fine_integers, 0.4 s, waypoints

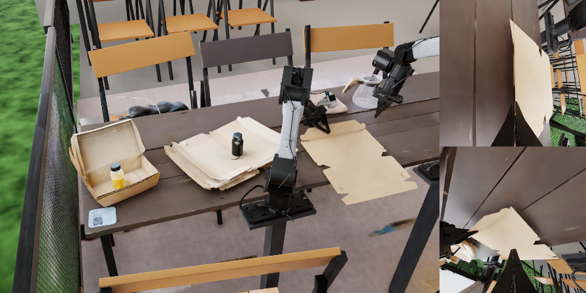R 251 -188 112, 0 32 -95, -65 -72 -24, 0. L 307 -30 38, -57 -52 -64, -76 3 65, 1. Camera -747 732 831, 78 -25 -57, -31 -95 0
25087,-18825,11158,-26554,9859,1691,0,30706,-2997,3800,17337,-14549,-1479,147

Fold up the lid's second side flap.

22636,-13822,8742,-24535,15750,2133,0,29623,-2750,2799,17173,-13857,-2183,0
